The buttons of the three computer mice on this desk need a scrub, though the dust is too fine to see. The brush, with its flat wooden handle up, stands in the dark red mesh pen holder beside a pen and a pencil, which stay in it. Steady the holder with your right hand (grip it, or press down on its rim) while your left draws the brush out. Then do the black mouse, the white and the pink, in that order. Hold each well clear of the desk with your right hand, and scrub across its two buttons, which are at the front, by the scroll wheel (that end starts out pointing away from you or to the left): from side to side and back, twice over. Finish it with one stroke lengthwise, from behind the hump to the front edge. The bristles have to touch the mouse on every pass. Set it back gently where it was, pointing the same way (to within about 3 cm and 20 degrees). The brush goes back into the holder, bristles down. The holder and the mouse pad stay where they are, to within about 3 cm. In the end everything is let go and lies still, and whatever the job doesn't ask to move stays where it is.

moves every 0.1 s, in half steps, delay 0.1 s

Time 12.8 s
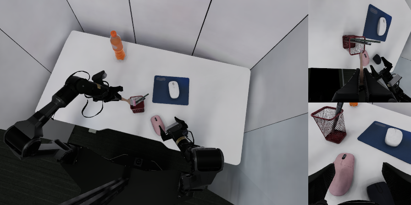C573 R520757299458553574587499550088 L460717320553584505583446514005

R566496471498470499500
R572498473499468497500
R577500470497470497500
R560502471497476497500
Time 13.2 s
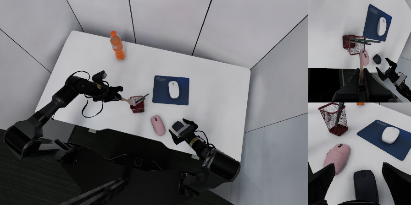C573 R532756295448553566578499563088 L460717320553584505583446514005

R543506472494482498500
R520506483496490501500
R509502492497496503500
hold
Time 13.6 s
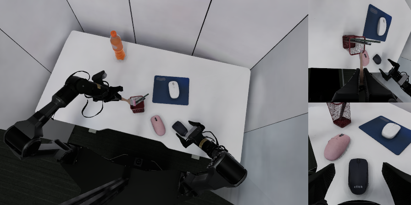C573 R539757292443556560571498570088 L460717320553584505583446514005

hold
hold
hold
hold
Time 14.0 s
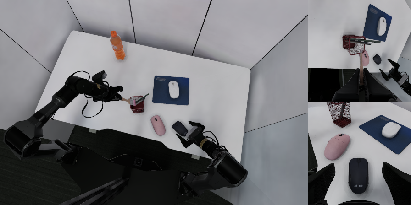C573 R539757292443556560572499570088 L460717320553584505583446514005

hold
hold
hold
R497506501
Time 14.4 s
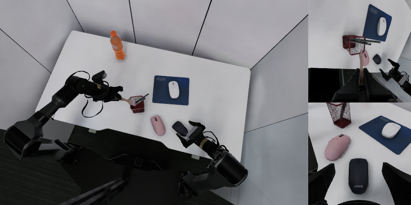C573 R539757292442555560572499570088 L460717320553584505583446514005

R497512503
R494530506499502497500
R492544510
R490558511496504494500
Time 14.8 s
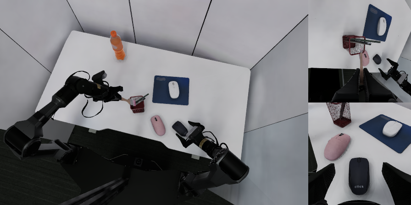C573 R538760292442555560572501569088 L460717320553584505583446514005

R489568509494504492500
R490560505494502492500
R493548502496502492500
R496532499496500492500
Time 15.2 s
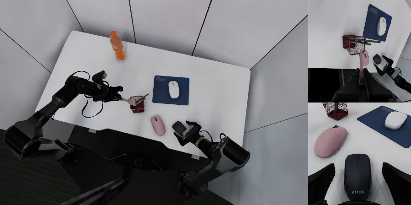C573 R537769294444557560573501568088 L460717320553584505583446514005

R497520497498500493500
R499512497
R499508497
R497506497
